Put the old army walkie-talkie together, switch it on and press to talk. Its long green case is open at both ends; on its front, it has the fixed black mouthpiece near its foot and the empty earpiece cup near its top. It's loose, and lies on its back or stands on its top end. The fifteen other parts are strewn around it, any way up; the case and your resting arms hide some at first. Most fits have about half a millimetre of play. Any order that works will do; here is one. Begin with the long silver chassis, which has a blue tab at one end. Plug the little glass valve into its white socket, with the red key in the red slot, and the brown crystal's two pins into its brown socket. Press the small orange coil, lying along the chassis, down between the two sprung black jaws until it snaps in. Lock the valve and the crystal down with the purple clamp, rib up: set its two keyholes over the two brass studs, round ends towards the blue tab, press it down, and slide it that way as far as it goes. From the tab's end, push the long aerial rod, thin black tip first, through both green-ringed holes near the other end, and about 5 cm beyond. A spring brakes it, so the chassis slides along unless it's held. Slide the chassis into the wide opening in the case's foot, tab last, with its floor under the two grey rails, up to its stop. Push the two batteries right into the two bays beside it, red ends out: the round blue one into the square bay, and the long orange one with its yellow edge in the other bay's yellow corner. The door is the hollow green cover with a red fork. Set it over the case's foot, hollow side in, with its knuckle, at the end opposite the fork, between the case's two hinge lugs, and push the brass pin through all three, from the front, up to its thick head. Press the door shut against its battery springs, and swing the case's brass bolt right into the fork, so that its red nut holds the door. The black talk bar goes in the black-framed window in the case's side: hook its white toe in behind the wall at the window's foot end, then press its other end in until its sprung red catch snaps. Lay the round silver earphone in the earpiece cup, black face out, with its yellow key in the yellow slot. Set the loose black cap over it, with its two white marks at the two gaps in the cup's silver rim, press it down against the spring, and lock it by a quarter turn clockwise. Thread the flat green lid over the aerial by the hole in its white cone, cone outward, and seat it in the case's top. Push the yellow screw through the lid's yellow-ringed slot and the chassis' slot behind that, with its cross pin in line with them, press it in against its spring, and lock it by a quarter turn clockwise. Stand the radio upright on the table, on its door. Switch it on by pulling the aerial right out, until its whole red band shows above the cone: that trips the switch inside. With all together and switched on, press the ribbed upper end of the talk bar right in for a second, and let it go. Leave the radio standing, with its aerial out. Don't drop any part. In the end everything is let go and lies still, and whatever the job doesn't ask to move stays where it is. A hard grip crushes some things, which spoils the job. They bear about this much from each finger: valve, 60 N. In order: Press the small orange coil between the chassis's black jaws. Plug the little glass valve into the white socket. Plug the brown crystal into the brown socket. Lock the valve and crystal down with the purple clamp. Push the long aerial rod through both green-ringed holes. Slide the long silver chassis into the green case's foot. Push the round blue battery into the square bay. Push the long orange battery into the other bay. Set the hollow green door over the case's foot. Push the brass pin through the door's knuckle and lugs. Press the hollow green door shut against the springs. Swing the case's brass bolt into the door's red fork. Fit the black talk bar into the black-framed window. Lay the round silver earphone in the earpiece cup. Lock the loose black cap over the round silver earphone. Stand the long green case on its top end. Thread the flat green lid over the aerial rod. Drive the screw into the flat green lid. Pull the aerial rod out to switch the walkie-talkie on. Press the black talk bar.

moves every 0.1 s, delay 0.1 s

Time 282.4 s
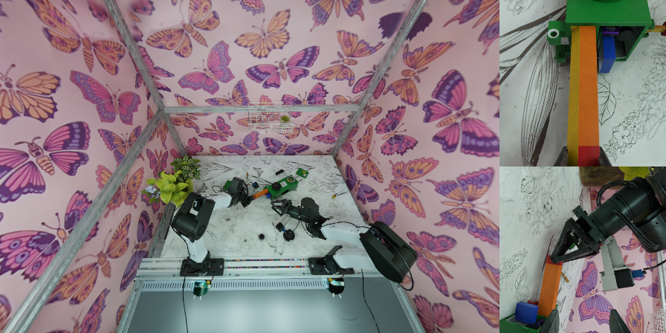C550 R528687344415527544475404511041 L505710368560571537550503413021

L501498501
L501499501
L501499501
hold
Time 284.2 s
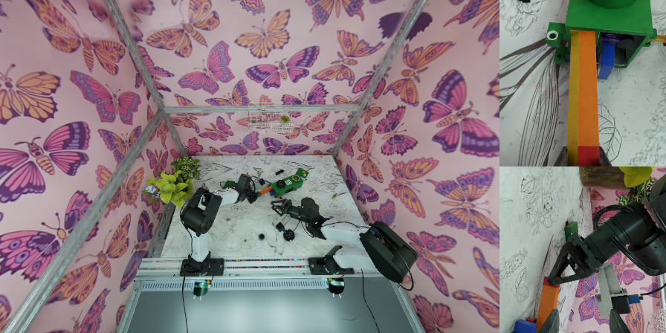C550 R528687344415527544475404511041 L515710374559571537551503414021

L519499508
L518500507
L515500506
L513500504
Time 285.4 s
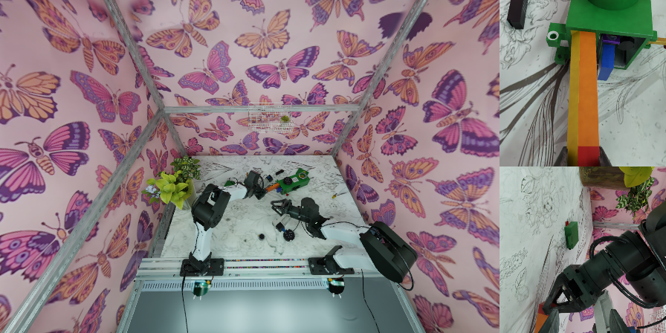C550 R528687344415527544475404511041 L524710379560571537551502414021

hold
hold
hold
R515500500500500500540 L500500501501502501500
R530501500500500500540 L498501502501503501500
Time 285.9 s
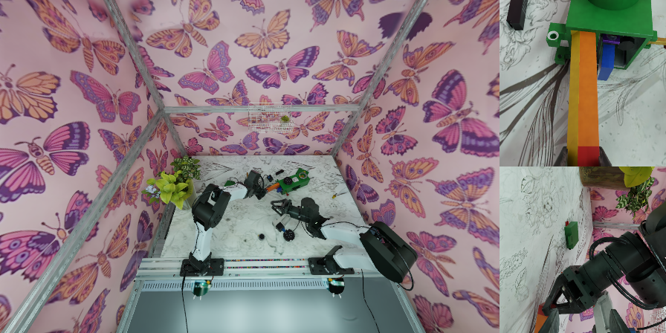C550 R528686344415527545475404511059 L525710380559571537551503414021

R543501498500499500533 L497501504501505500500
R531506491499497499513 L496501503500505500500
R528510487497494498507 L495501503500506500500
R530512487495494497500 L495500503500506500500
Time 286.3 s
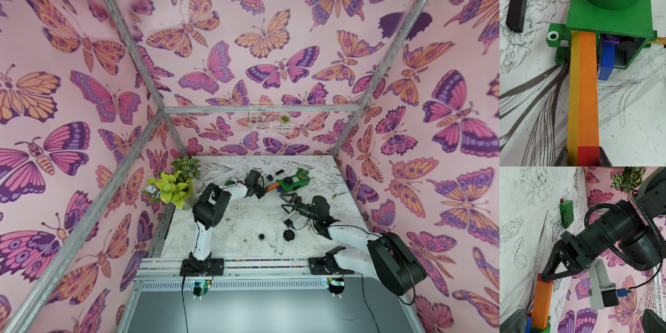C550 R540684347416524549478403509091 L525710381560571536549503413021

R537512489495495498500 L495500503500507500500
R535511489492495499500 L495500503499508500500
R530512490488495501500 L494500504499509499500
R521508495483497503500 L495501502499507499500
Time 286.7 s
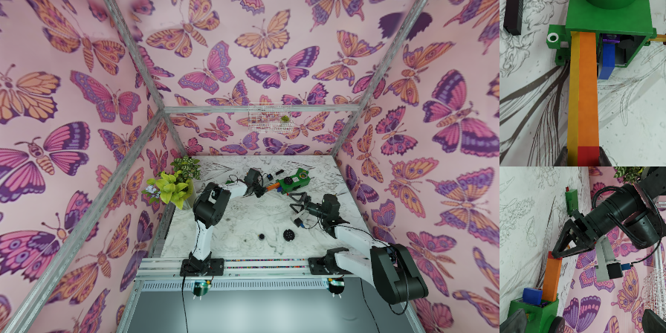C550 R555685349419527551477404514091 L525710382562572532543503410021

R513501500481499505500 L495501500499505499500
R504500504477501507500 L495501498498503499500
R500504506473503508500 L495501498498502499500
R499505508470506509500 L496500498498502499500
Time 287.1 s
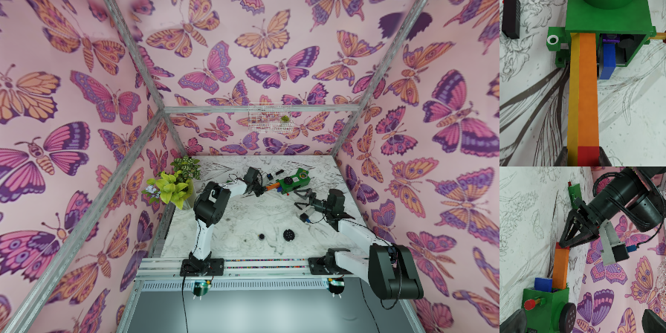C550 R558683354419530550482406528091 L525710383562572531541504409021

R499505510470508509500 L496501498498502499500
R501504512469510509500 L496501498
R501506512469512508500 L496501497
R501507512469512508500 L496501497
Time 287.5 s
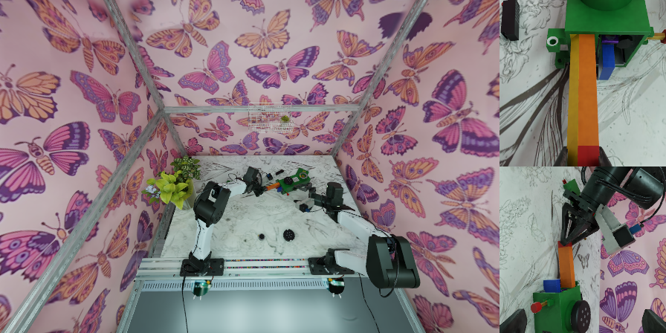C550 R559681360421535549493414551091 L524709383564571530540503408021

R500507511469512508500 L497502497
R500508511469513508500 L497502497
R500508511470513508500 L499502498
R500508510470514507500 L499502498
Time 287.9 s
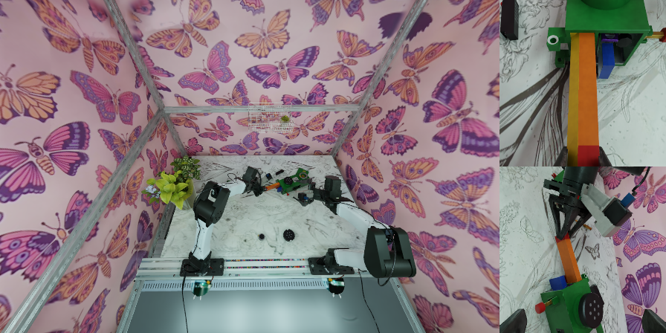C550 R560680367424541550507429570091 L524709383564571529539502408021

R500509510470514507500 L499502498
R500509510470514507500 L499502498
R500509509470515507500 L499502498
R500510508470515507500 L499502498
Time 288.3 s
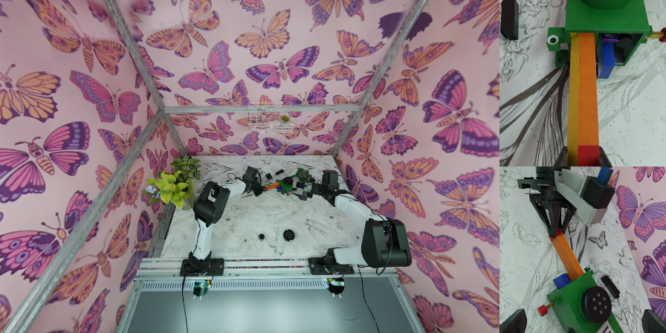C550 R560680373428548550522447582091 L524709383564571529539502408021

R500510507471515507500 L499501498
R500511507471516507500 L499502498
R501511507472516506500 L498502498
R500511506472517506500 L498501498
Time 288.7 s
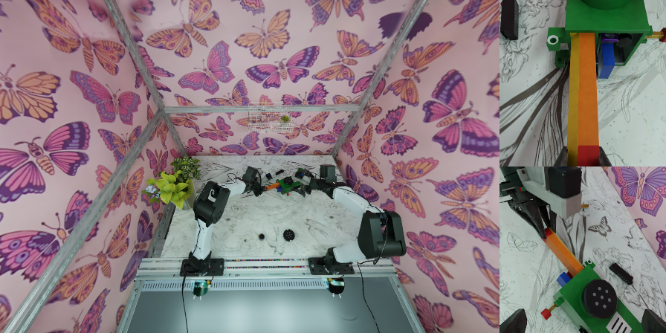C550 R561681379432555549538469587091 L524709383564571529539502408021

R500510506473517506500 L498501499
R500510501478512504500 L498502498
R500510500480511504500 L498501499
R500510499481510503500 L498501499
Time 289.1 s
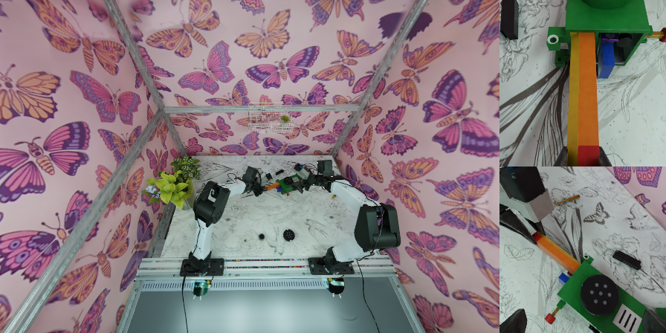C550 R562682383437561548551486585091 L524709383564571529539502408021

R499509500481511503500 L498501499
R499509500481511503500 L498501499
R499509500481511503500 L499501499
R499510500481511503500
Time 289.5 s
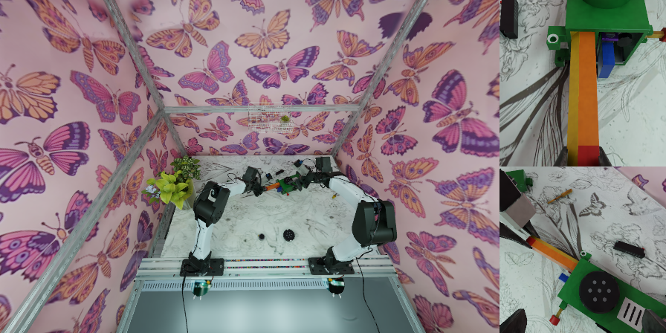C550 R562683385440565546561499579091 L524710383564571529540502408021

R499510497485508502500
R498509494489505501500
R498508491492502501500
R497506492494501500500
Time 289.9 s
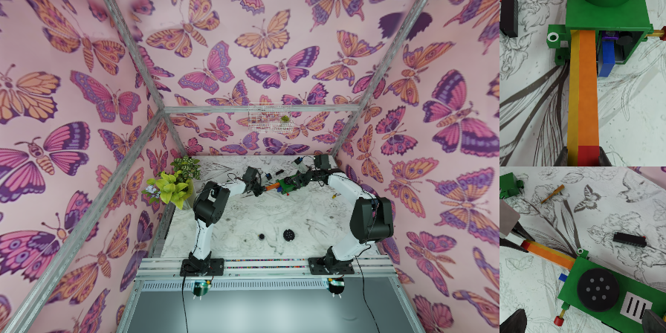C550 R563684386442568545566507574091 L524710382564571529540502408021

R497505493495500500500
R497505493495499500500
R498504494497499500500
R498503497
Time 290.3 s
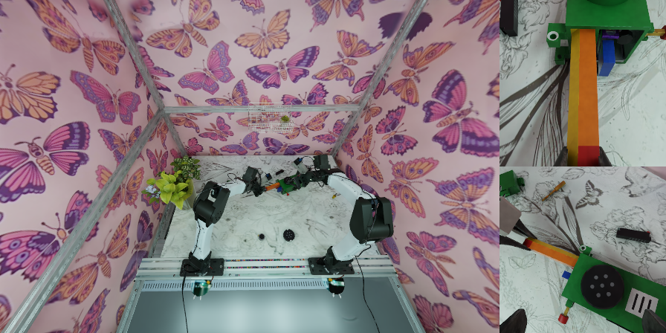C550 R562685385443570543567509574091 L523710382564571529540502408021

R499502498
R499501499
hold
hold
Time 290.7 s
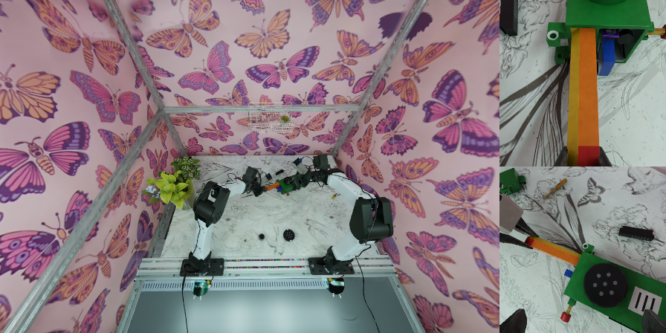C550 R562685385443570542567510574091 L523710382563572529540502408021

hold
R500501504494505501500
R501502508488511502500
R502503512484516503500
R503503511482519503500
R504505509481521502500
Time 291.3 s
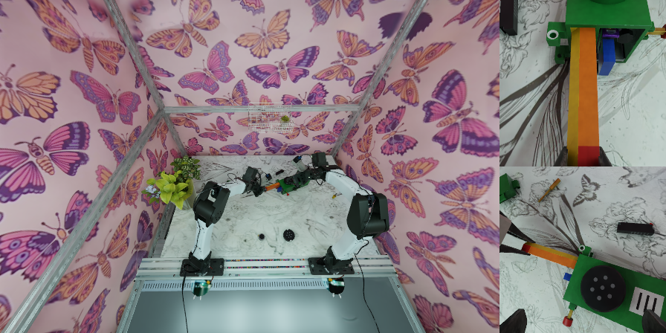C550 R562686388445574540574520564091 L523710382563572529540502408021

R505505508480521502500
R505506507481522501500
R506507507480523501500
R506508505481523500500
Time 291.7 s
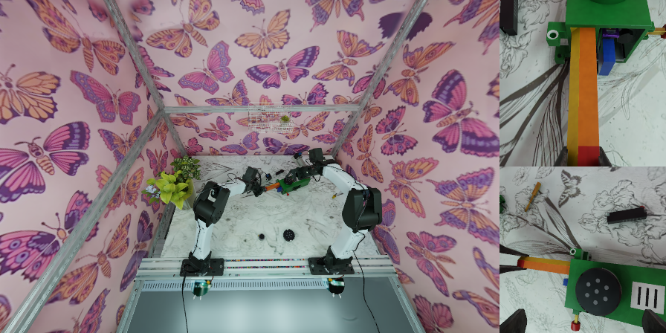C550 R562687392451579536584532544091 L523710382563572529540502408021

R506507506481524500500
R507508504481524499500
R507507504482524499500
R507508503482525499500
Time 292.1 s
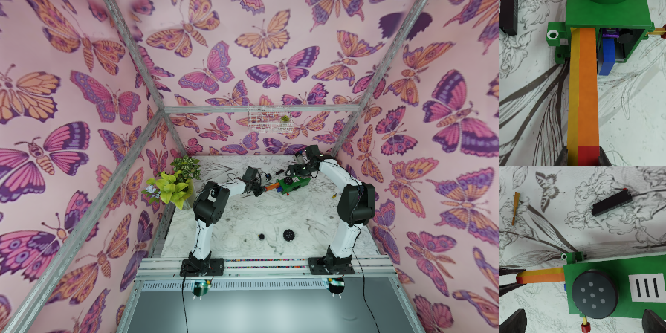C550 R563689394458585532591538519091 L523710382563572529540502408021

R507508502482525498500
R508509502483525497500
R508509502483525497500
R509510500483526496500
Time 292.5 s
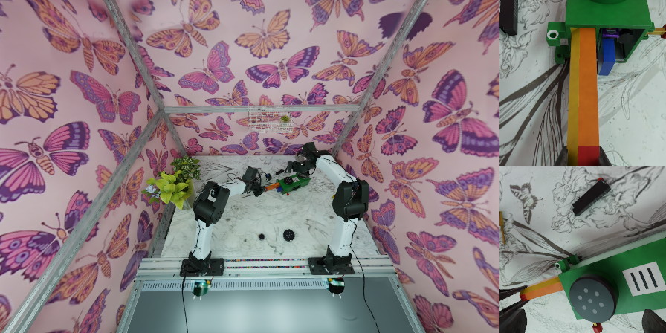C550 R564690396465590527592538492091 L523710382563572529540502408021

R509509500484526496500
R510510498484526495500
R510509497485526495500
R510509497485527494500
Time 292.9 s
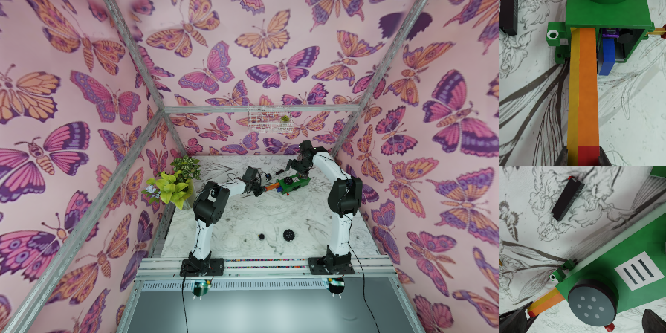C550 R565692398473594521588533466091 L523710382563572529540502408021

R510510496485527493500
R510510496486527493500
R511510494486527492500
R512510492486527491500
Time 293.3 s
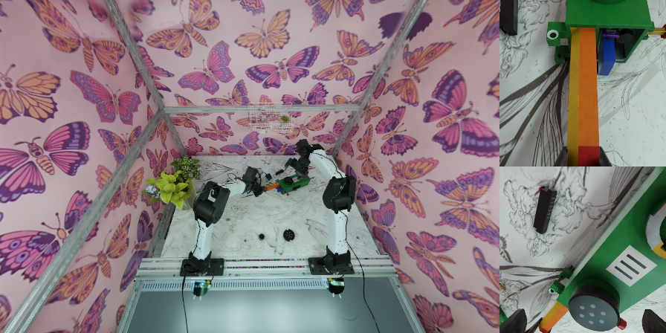C550 R565694398481597515577525442091 L523710382563572529540502408021

R513510492487527491500
R513510490487527490500
R514510489487527489500
R514510489488528489500
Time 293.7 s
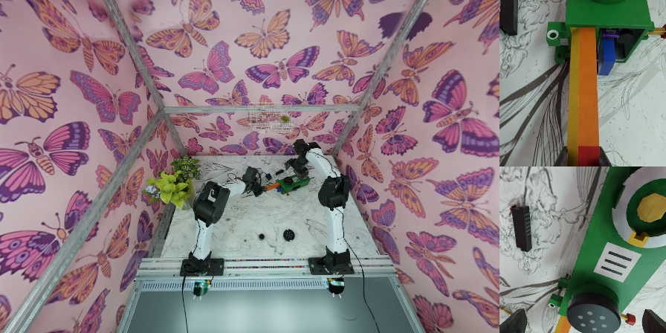C550 R567696398489599509561514422091 L523710382563572529540502408021

R514510488488528488500
R513508487490520490500
R512505489493513492500
R511503489495507493500
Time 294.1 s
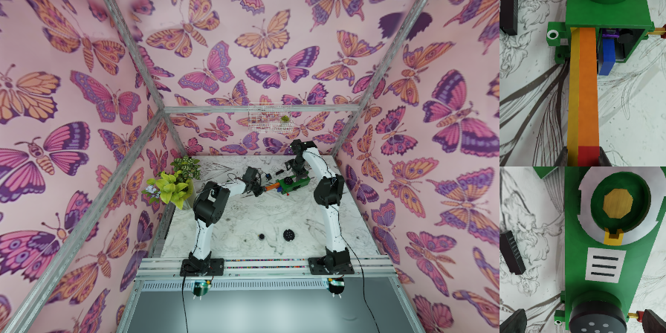C550 R567698397496600503545505411092 L523710382563572529540502408021

R510502492497504494500
R509502494497502495500
R508502494497501495500
R507501494498501496500
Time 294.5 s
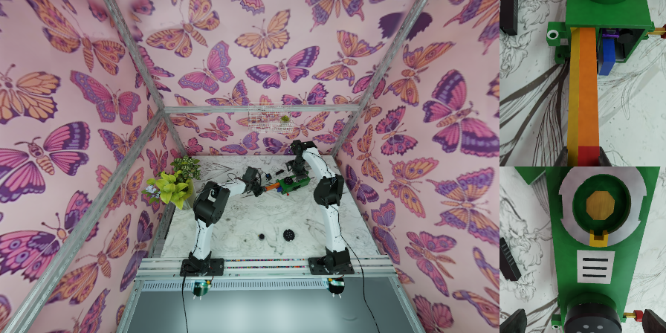C550 R569698396499600502542502409092 L523710382563572529540502408021

R504501496499500497500
R502501498
hold
R500497500
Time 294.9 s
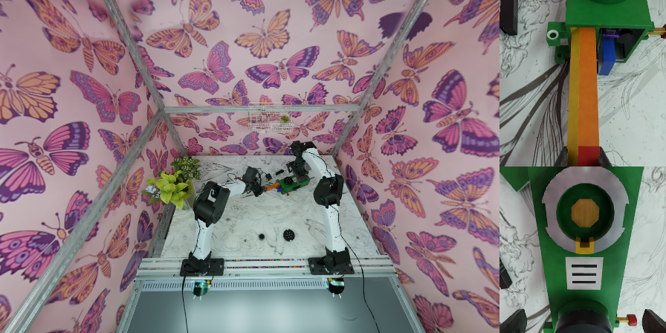C550 R570699395502600500542499409092 L523710382563572529540502408021

R499497500
R499498500
R499498500
R499497500
R500496501
